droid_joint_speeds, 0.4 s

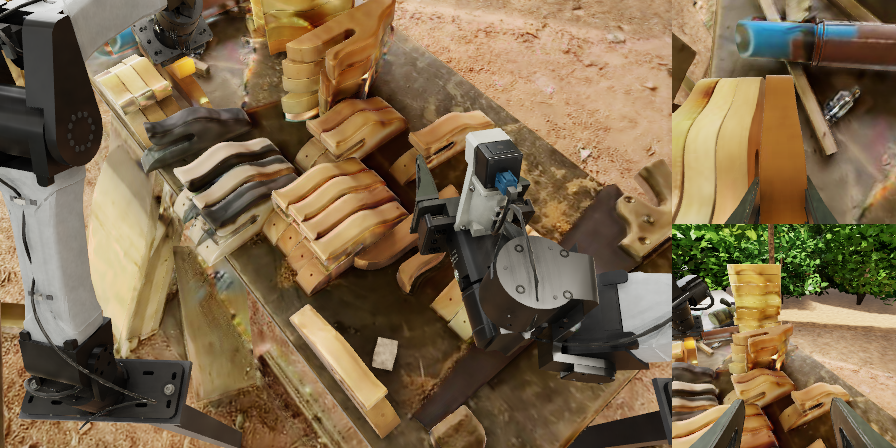R joints 84 104 60 43 73 0, 205 -8 240, 98 19 -1, 19 -98 2, 62. L joints -10 127 108 -49 -29 -45, 522 406 100, 42 43 -80, 66 -75 -5, 29. Camera -97 95 657, 47 3 -88, 4 -100 -2

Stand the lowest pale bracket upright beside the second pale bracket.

[0.00, 0.00, 0.00, 0.00, 0.00, 0.00, 0.32, 0.00, 0.01, -0.01, 0.02, 0.00, 0.00, 1.00]
